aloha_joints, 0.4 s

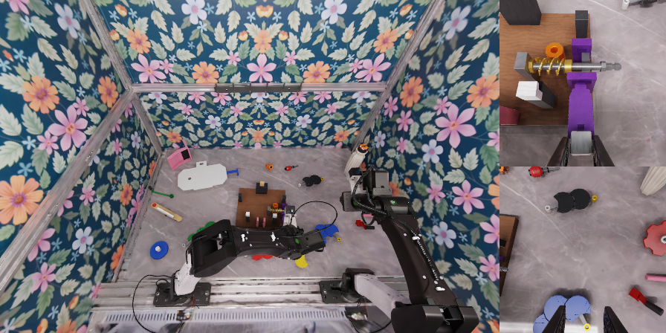R joints -3 58 60 -55 -3 -2, 271 -309 210, 57 1 -82, 1 -100 0, 32. L joints -76 117 84 -39 -43 -65, 218 -92 83, 71 -5 -70, -8 -100 -1, 21. Camera -119 62 883, 64 -1 -77, -1 -100 0
[-1.325, 2.039, 1.462, -0.681, -0.756, -1.128, 0.22, -0.044, 1.016, 1.054, -0.967, -0.049, -0.037, 0.34]

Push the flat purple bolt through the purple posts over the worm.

[-1.306, 2.047, 1.455, -0.650, -0.744, -1.103, 0.01, -0.044, 1.016, 1.054, -0.967, -0.049, -0.037, 0.34]
